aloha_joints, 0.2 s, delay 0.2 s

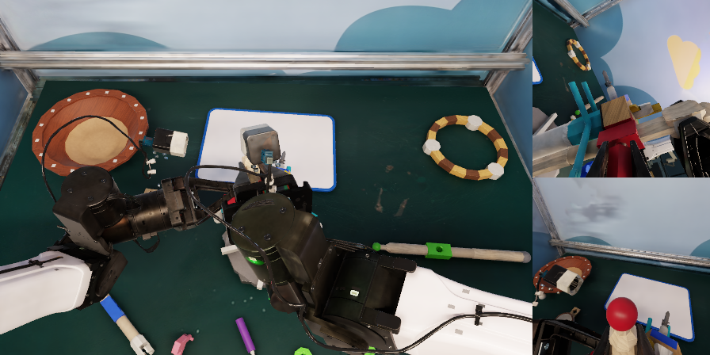R joints 65 84 62 3 47 15, 294 23 275, 93 26 -24, 27 -96 0, 18. L joints -20 87 30 58 53 -67, 301 57 208, 30 -95 0, -38 -12 92, 21. Camera 4 10 703, 54 -1 -84, -1 -100 1
[-0.342, 1.524, 0.525, 1.004, 0.922, -1.164, 0.22, 1.131, 1.471, 1.076, 0.050, 0.821, 0.260, 0.19]

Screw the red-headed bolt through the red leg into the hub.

[-0.351, 1.530, 0.523, 1.008, 0.939, -1.135, 0.17, 1.131, 1.471, 1.076, 0.050, 0.821, 0.260, 0.00]
